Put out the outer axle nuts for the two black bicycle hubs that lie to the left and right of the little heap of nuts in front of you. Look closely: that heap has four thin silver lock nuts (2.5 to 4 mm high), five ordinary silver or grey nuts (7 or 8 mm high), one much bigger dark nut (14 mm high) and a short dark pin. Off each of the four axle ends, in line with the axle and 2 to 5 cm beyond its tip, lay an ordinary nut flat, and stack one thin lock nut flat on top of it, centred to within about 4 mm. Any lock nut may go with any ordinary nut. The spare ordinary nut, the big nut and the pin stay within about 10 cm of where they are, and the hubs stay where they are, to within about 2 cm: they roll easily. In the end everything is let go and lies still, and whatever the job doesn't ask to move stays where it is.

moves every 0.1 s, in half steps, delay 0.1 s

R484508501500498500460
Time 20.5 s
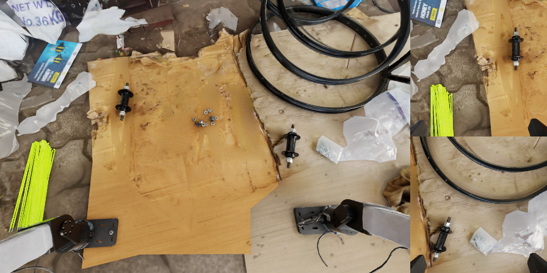C570 R594564305497589546600501505095 L393561294496587549600502504094

R471516502497494499460
R446530504496490500460
R433532507497488499465
R449522506502492499473
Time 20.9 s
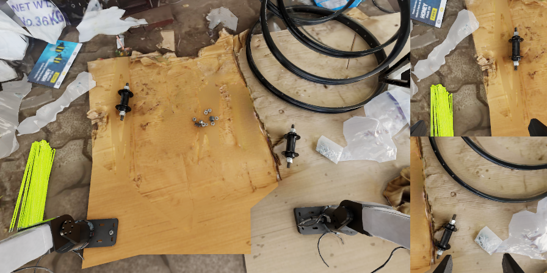C570 R586570305493591541599502512031 L393561294496587549600502504094

R450520508502494499490
R447520510503492498500
R433528510501488497500
R428532510499488498500
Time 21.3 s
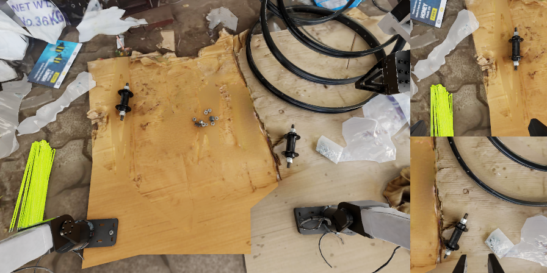C570 R576575305490592538598502520021 L393561294496587549600502504094

R429534512498488497500
R430540516496488498500
R428544518495486496500
R427544516495484496500
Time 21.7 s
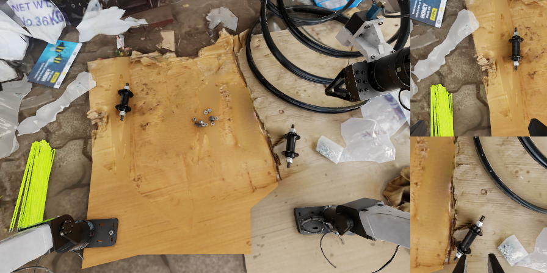C570 R564581305488593534595502530021 L393561294496587549600502504094

R427542516495484496500
R426542514495484496500
R426544514495484496500
R426544514495482496500
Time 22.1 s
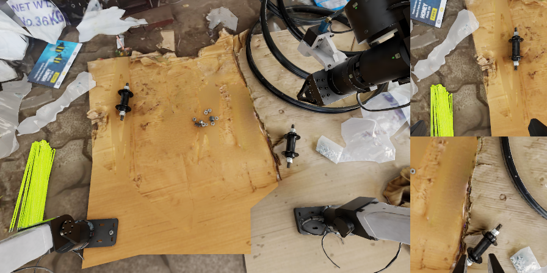C570 R552588306486595528591502541021 L393561294496587549600502504094

R425544512495482496500
R423542514495482496500
R422538515497482495500
R418532517498482497500
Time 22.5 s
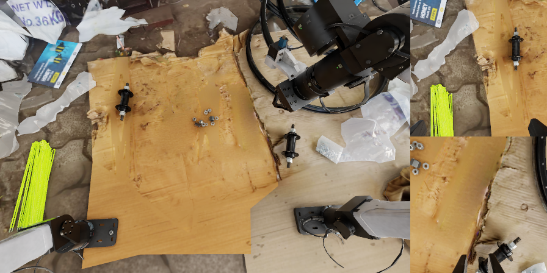C570 R540597307486597520586501551021 L393561294496587549600502504094

R416528518501480497500
R418528517499480498500
R418530517498480497500
R417532515498480497500
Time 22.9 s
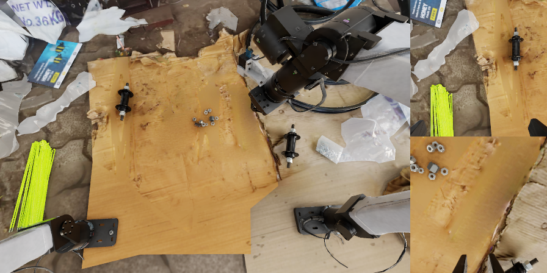C570 R528604308487598516581501559021 L393561294496587549600502504094

R418534512498480497500
R416534509498480497500
R416534509498480497500
R417532508498480497500
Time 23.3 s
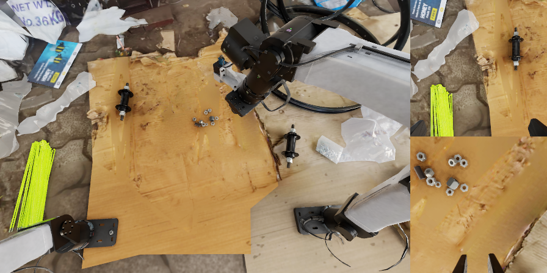C570 R515610310487598513575501566021 L393561294496587549600502504094

R429532505498484497500
R443532501497488495500
R457528499497490495500
R466524498498492497500
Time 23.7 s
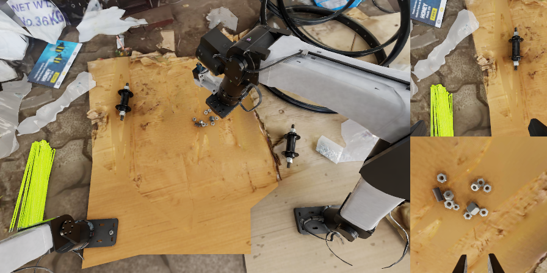C570 R505616311487599511570501571021 L393561294496587549600502504094

R479516497498494497500
R488516496
R489516498
R487520499
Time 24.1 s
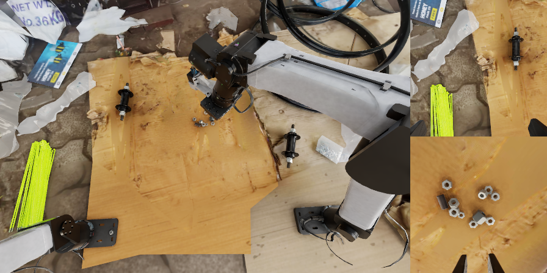C570 R503618311488599510570501572021 L393561294496587549600502504094

R486526497
R490530495
R491526494
R495526492
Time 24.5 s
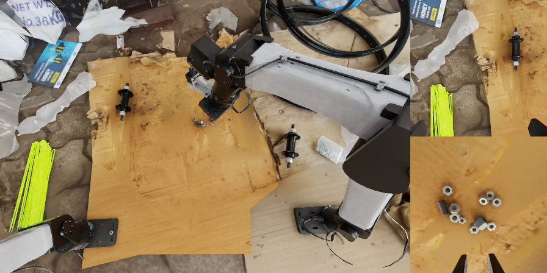C570 R502619312487599511569501572021 L393561294496587549600502504094

R496528493
R497526492497498495500
R497524492497498495500
R499520491497498495500
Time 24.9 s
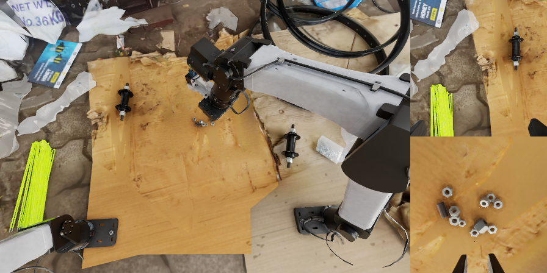C570 R502621312487599511569501572021 L393561294496587549600502504094

R499516491
R499516491
R498516489
R499516491
R499516491
R499516491
R499516491
R499516491
R500516493
R501510494
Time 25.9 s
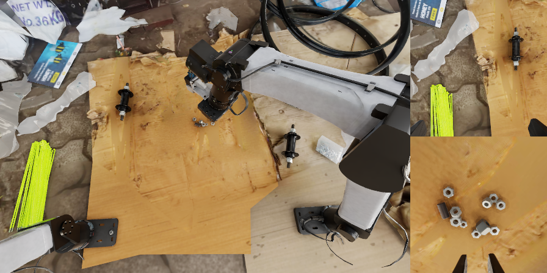C570 R501622311488599510569501573021 L393561294496587549600502504094

R503504498
R503502498
R503502498
R503502498
R504502500
R504502500
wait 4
R488502503501500502500
R471502507
R448504515504498507500
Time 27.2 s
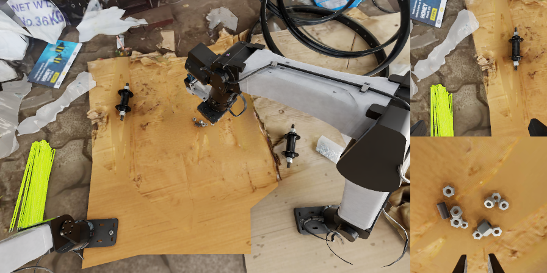C570 R501624311489599509568501573021 L393561294496587549600502504094

R432500520506500510500
R435494518508500512500
R442490521508502512500
R451490520506502510500
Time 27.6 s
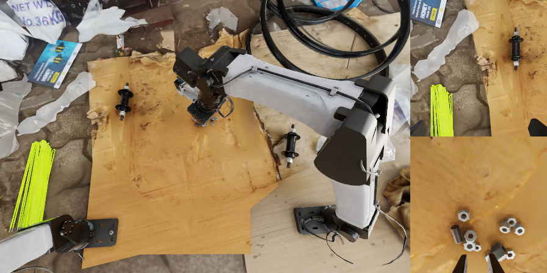C570 R492626312486598511567501574021 L393561294496587549600502504094

R458492520506504510500
R466492514505502508500
R470492512504502507500
R473488513504502507500
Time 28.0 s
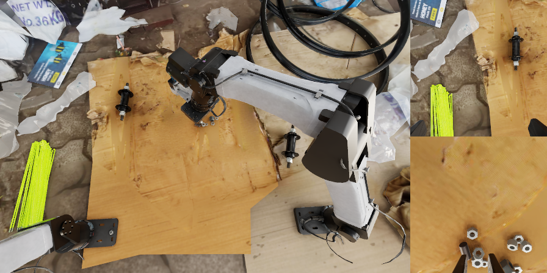C570 R488627314484598512567501574021 L393561294496587549600502504094

R476494511504502507500
R485500507503502505500
R485506507503502505500
R488506508
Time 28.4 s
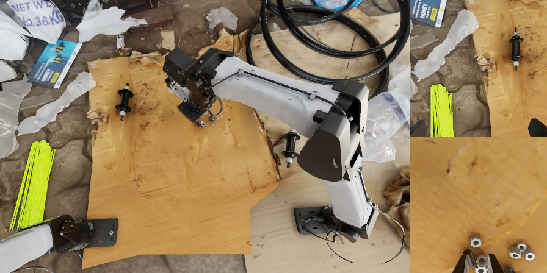C570 R485627315483598513567502574021 L393561294496587549600502504094

R490506506
R492504503
R492502503
R493502504
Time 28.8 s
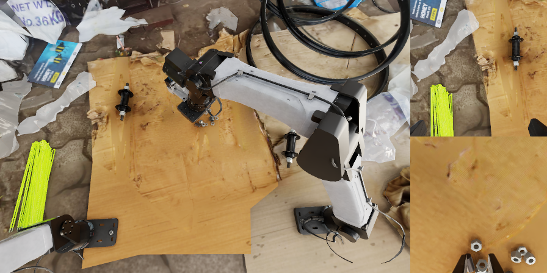C570 R485628315482597514567502574021 L393561294496587549600502504094

R493502504
R493502504
R493502504
R493502504
R493500504
R493500504
R493498504
R493500504
R493500504
R493500504
R493498504
R493498504
R495498503
R495498503
R495498503
R495498503
R495500503
R495500503
R497500502
R496500500
R496500500
R499504498499498498500
R501512497498496497500
R501516497
R501516497
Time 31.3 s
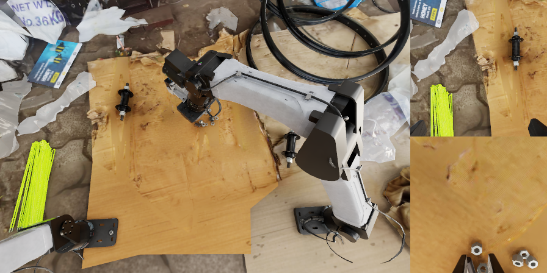C570 R485630315483598513567502574021 L393561294496587549600502504094

R499514498
R499516498
R497518499
R496518500
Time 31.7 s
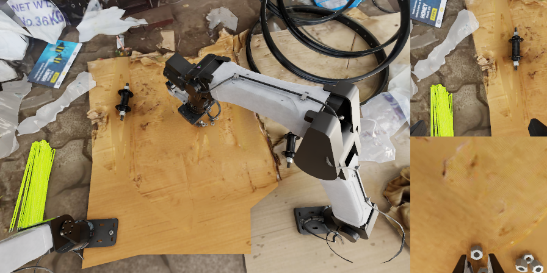C570 R485632315484598513567502574021 L393561294496587549600502504094

R494514502
R494514502
R496512500
R497512499
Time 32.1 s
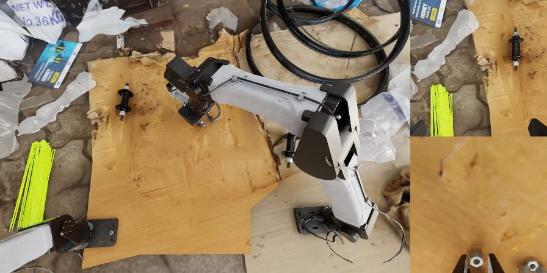C570 R485634315483598513567502574021 L393561294496587549600502504094

R497508499
R497506499
R497504499
R497504499
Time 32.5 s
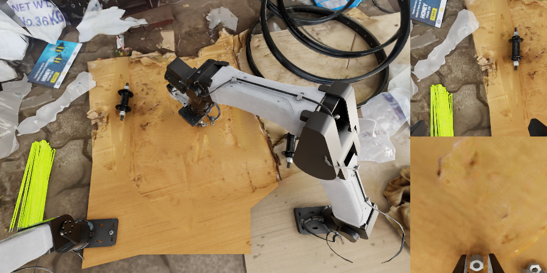C570 R485634315483598513567502574021 L393561294496587549600502504094

hold
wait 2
R499506498
R499510498
R499514498
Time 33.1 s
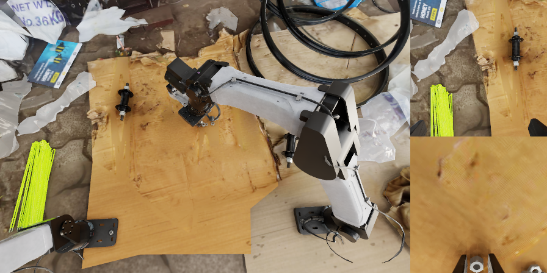C570 R485635315483598513567502574021 L393561294496587549600502504094

R499514498
R499514498
R499514498
R501514497
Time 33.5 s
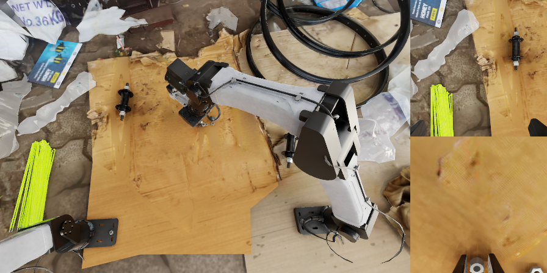C570 R485635315483598513567502574021 L393561294496587549600502504094

R501514497
R501514497
R501514497
R501514497
R501514497
R501514497500498500479
R502514496500498500479
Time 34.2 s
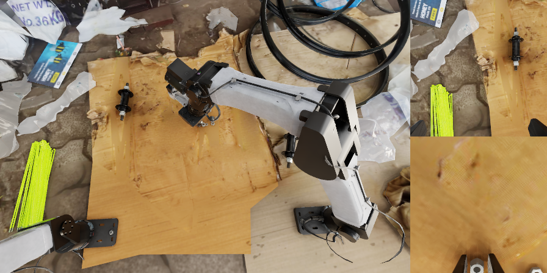C570 R484635315482597514566502575011 L393561294496587549600502504094

R506514498501498497489
R506514498498500497489
R506514498498500497489
R506514498
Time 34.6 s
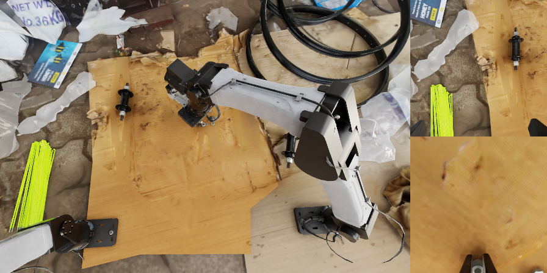C570 R484635315481597514566502575012 L393561294496587549600502504094

R506514498
R506514498
R506514498
R506514498
R506514498
R506514498
R506514498
R504484500500500500490 L514508503500502500460
R503454501504500502490 L525514505497502499460
R503444501 L528516506497502499460
R506416498 L540526507496502500460
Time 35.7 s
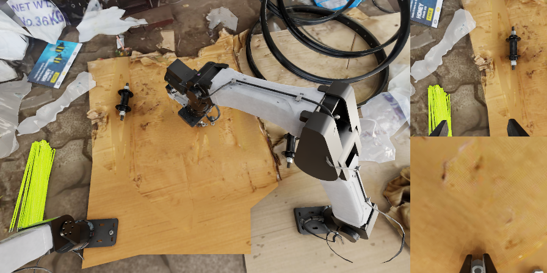C570 R484635315482597514566502575012 L396563295499588548600501501046

R508386497506502506490 L550534511496502500460
R504384500507502507490 L547532510496502500480
R521388489505508508490 L548530512496502500500
R535396477504514507490 L553532516496502500500
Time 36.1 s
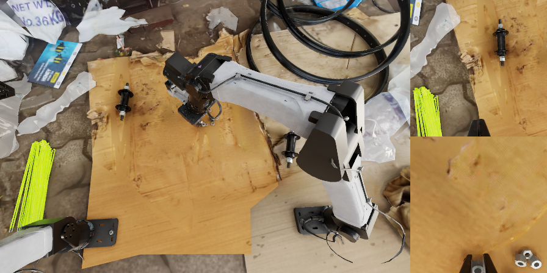C570 R485627314483598514566501575012 L405567296501589545600500497002

R549404469503520505490 L563540517494504502500
R561428458502526503490 L568548518491504501500
R569452451502528503490 L566550522489502502500
R571472447503530505490 L564550523489502502500
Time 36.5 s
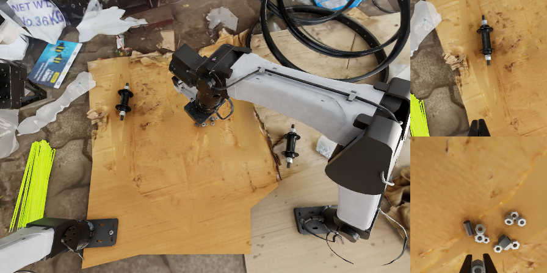C570 R495621307486598514573501568012 L417573298505591541599500489002

R564474455507532507490 L564550523489504502500
R558470461509534511490 L566550522489504502500
R553466464512534511490 L566550522489506502500
R554466463512536511490 L568552521488506503500
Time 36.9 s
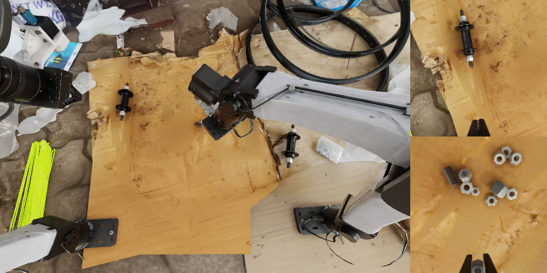C570 R508623297491599514582499558012 L430580301507593535599499483002

R555468460511536510490 L568552518488508503500
R558472461510538508490 L568550518489508505500
R560472459510538508490 L570546520491508504500
R561472458510540508490 L572542523491508504500
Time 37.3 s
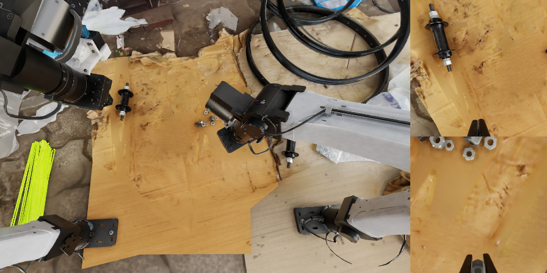C570 R518623289494598517589498545012 L442589303508596526597499476002

R563472457510540508490 L573538525492508503500
R564472459510538508490 L574536524492508503500
R568474459510538508490 L574538519492508503500
R568478459509538506490 L574538519491510504500
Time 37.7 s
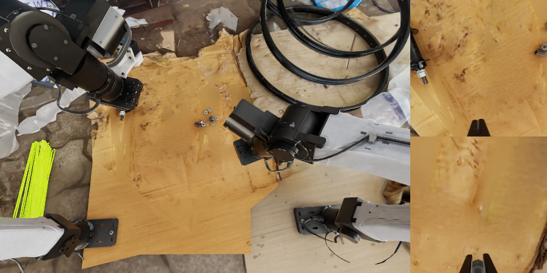C570 R529622280496598520595498530012 L454596307508597521595499470002

R573480458506538506490 L573542517491510504500
R576482456505536504490 L575544516488510503500
R581484455506536501490 L574544512488510503500
R585486458504534500490 L576544511488510503500
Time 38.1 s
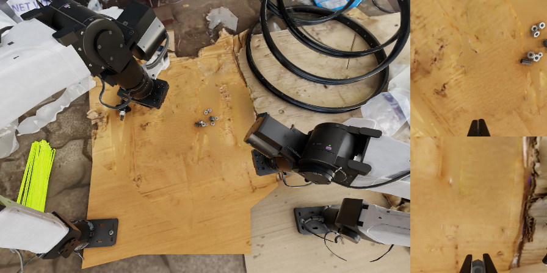C570 R539621273497597522599500515012 L466602311508598517593499463002

R591488463504532500490 L574544505486510504500
R593492467503532498490 L570546502484510505500
R582506476503528498490 L570548502484508505500
R570522484503524498490 L569548501485508507500
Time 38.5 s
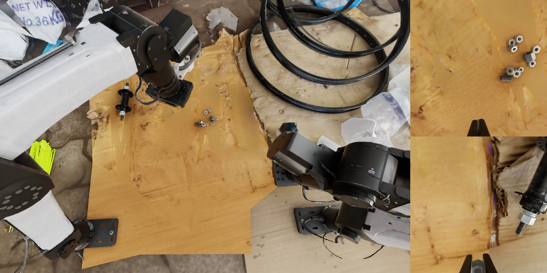C570 R550620267499597523600500503012 L480609315509599513591498458002

R560534490502520496490 L565548498485508507500
R538520497504514500490 L540536491487506506500
R519514507507510503490 L527536487488502508500
R508510512508508505490 L519536485488500508500
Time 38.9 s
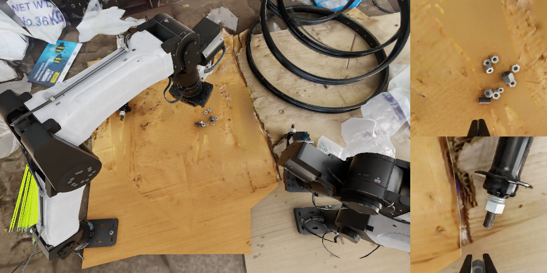C570 R558626264503598521600497498012 L490614316509599510589497454002

R508514512508508505490 L525536494490500506500
R506512510507506503490 L522540490490502506500
R505504511507506503490 L512534485490502506500
R505500511507506503490 L502532485489500509500
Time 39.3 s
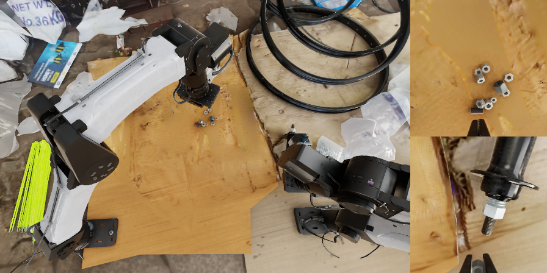C570 R558629264503598522600498497012 L494618318509599510588496453002

R504498509507506503490 L499530487491500508500
R507500507506506501490 L500532488493500507500
R507498507506506501490 L498536485491500508500
R507498507506506501490 L498540485491500508500
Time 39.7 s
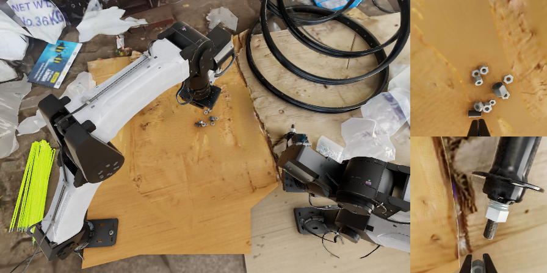C570 R558630264502598522600498497012 L495619318509599509588497453002

R507498507506506501490 L498538485490500506500
R507496507504506500490 L496540486490498506500
R507494507504506500490 L496540486491498508500
R507494507504506500490 L496536486491498508500
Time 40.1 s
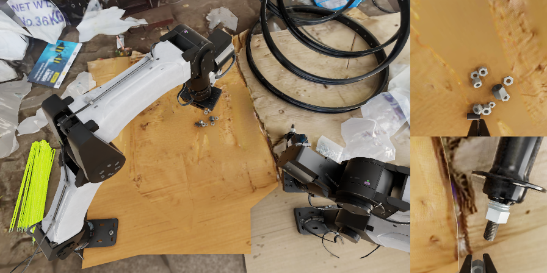C570 R558631264502598522600498497012 L495620318508599508588497453002

R505492508506506501490 L496534486491500508500
R505492508506506501490 L496530486493500507500
R507492507506506501490 L496524486493500507500
R507492507506506501490 L496522486493500507500
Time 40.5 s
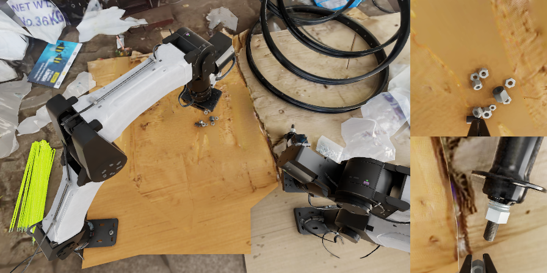C570 R558631264502598522600498497012 L495622318508599508588497453002

R507492507506506501490 L495522484492500505500
R507492507506506501490 L495522484492500505500
R507492507506506501490 L493522485493500507500
R507494507504504500490 L493522485493500507500
R506496506 L493522485493500507500
R506498501 L493522485493500507500
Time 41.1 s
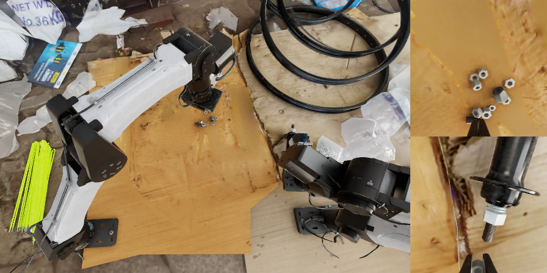C570 R558630265502597524600499495012 L495622317508599508588497453002

L493522485493500507500
L493522485492500505500
L495522484492500505500
L493522485493500507500
L493522485493500507500
L493522485493500507500
L493522485493500507500
L493522485493500507500
L493522485493500507500
L493522485492500505500
L493522485492500505500
L493522485493500507500
L494520487494500506500
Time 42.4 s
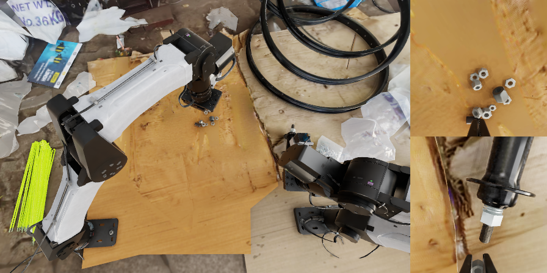C570 R559630265503597524600499495012 L495622317507599507588497453002

L494518487494500506500
R498500494 L493508478493494504500
R500502488 L494494468494486502500
R500506488 L491490449494476502500
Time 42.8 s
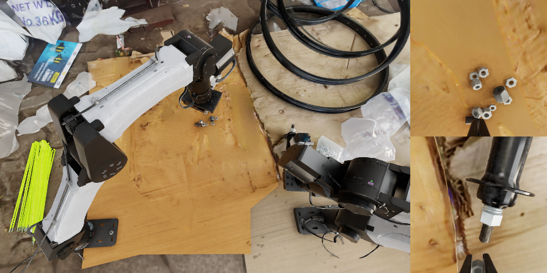C570 R559630265502597525600499494012 L495625316505600505589498455002

R501512490 L493474441498470497500
R503516491 L501456457505474492500
R503518493 L507464474507474488500
R501518494 L506484487506476491500
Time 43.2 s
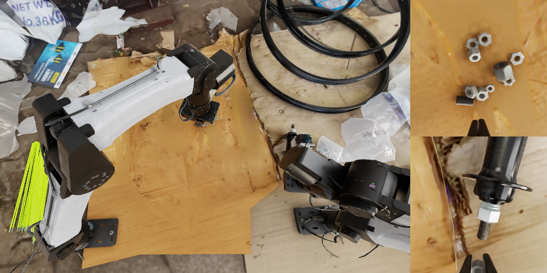C570 R559630264503597524600499493012 L494624307505600504594497466002

R500518496 L498506485503478493500
R498516497 L499506487502482496500
R498520497 L502496492504486495500
R498522497 L508486497506490494500
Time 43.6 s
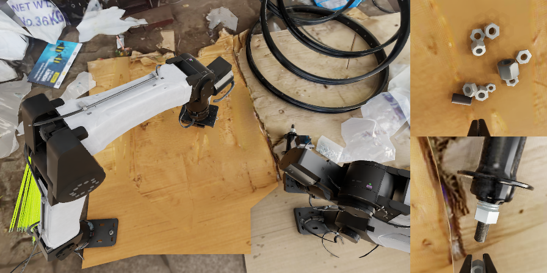C570 R559632264503597524600499493012 L493629305504600503597497474002

R498522497 L504482500506492494500
R498518497 L501480497504494495500
R496516498 L498480497
R496518498 L497476495
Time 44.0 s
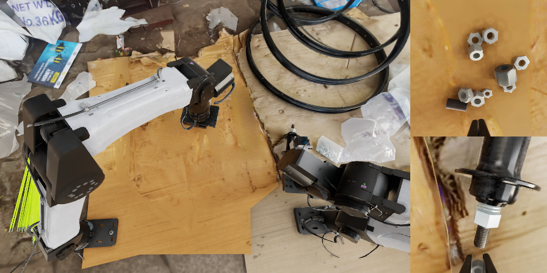C570 R560633264503597524600499493012 L494630305506600504597495477002

R498518497 L497476495
R498518497 L497476495
R498516497 L497476495
R498514497 L497476495
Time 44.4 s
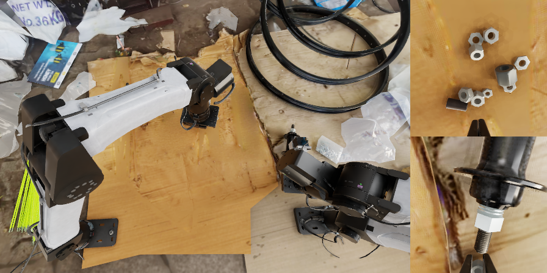C570 R560635264503597524600499493012 L494629306506600505597495478002

R498512497 L497476495
R498512497 L497476495
R500510496 L497476495
R500510496 L497476495
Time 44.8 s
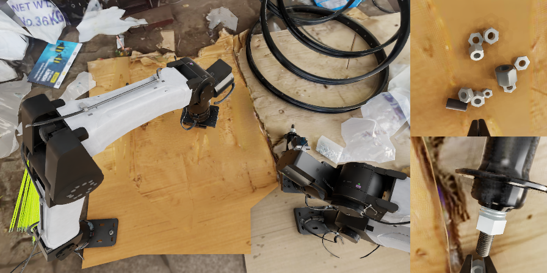C570 R559635264503597525600499493012 L494629306506600505597495478002

R500510496 L497478495
R500510496 L497484495
R500510496 L497488495
R501510494 L497488495
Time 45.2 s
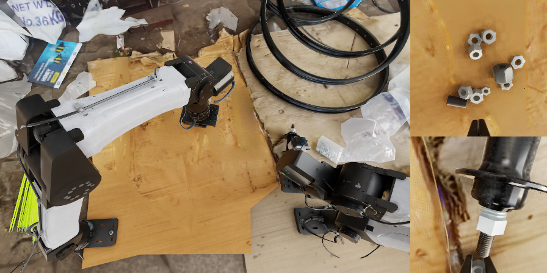C570 R559635264503597525600499493012 L494628306507600506597494478002

R501510494 L496488493
R500508496 L497488495
R500506496 L497488495
R500506496 L497488495
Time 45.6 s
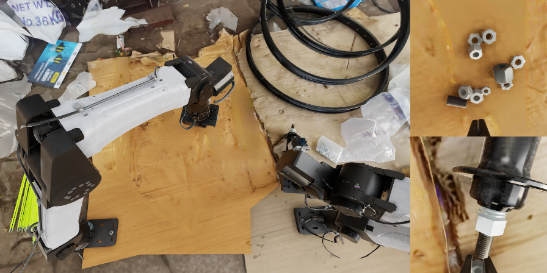C570 R559636264503597525600499493012 L494628306507600506597494478002

R498506497 L497488495
R500506496 L497488495
R500506496 L497488495
R500506496 L497488495
R500506496 L497488495
R500506496 L497490495
R500506496 L497492495
R500506496 L497498495
R500506496 L497502495
